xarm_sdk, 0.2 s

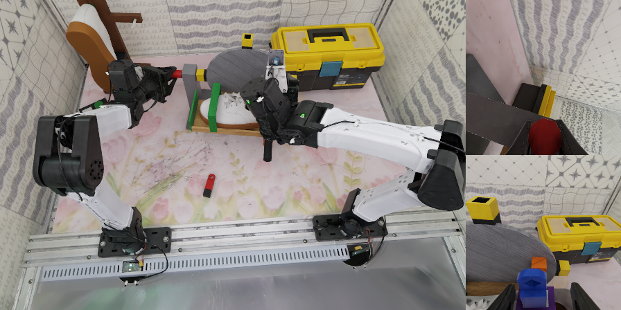R 311 -108 292, 95 -20 -25, -18 -98 9, 57. L 461 179 186, 77 -57 -28, 30 -5 95, 26. Camera -192 26 833, 48 -2 -88, -7 -100 -2
right.set_servo_cartesian([311.3, -108.4, 292.0, 159.0, -74.7, 10.0])
right.set_gripper_position(534)
left.set_servo_cartesian([461.3, 179.1, 185.8, 106.2, 7.8, 55.6])
left.set_gripper_position(244)

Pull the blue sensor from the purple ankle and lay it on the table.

right.set_servo_cartesian([317.8, -102.7, 286.7, 158.4, -74.4, 11.0])
right.set_gripper_position(522)
left.set_servo_cartesian([457.4, 172.1, 185.3, 106.5, 8.0, 54.9])
left.set_gripper_position(0)
